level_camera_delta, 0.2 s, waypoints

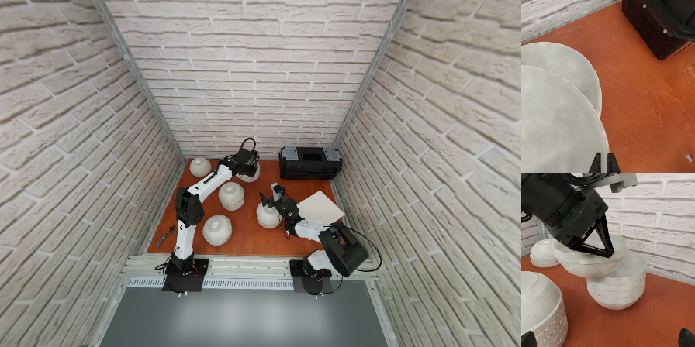R 48 681 451, -52 2 85, 85 0 52, 93. L -40 684 593, 36 75 56, 86 -4 -50, 4. Camera 877, 1 77 64, 100 -1 0

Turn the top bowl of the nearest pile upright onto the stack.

R500500500500500500500 L498485513508498501496
